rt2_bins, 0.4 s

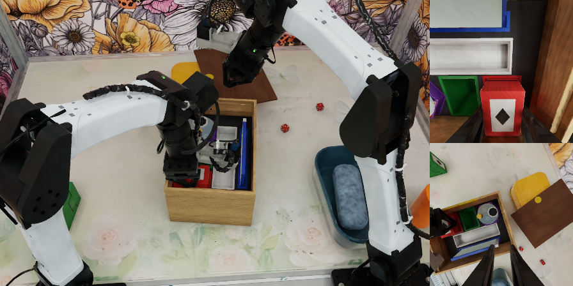R 387 -28 230, 18 38 -91, 91 -42 0, 26. L 224 67 111, -2 -15 -99, -99 13 0, 48. Camera -240 47 813, 61 -4 -79, -6 -100 0

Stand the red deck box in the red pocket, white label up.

0 128 128 128 128 128 128 183 126 130 123 130 130 128 242
